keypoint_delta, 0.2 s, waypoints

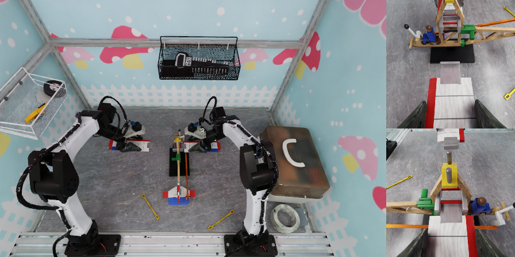R -5 740 497, -83 55 -6, -6 2 100, 59. L -232 713 484, 71 70 5, 7 0 -100, 60. Camera 883, 1 78 63, 100 -1 0

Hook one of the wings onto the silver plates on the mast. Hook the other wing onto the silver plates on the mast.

R501498500505505470502502533 L500500500499501511501500489
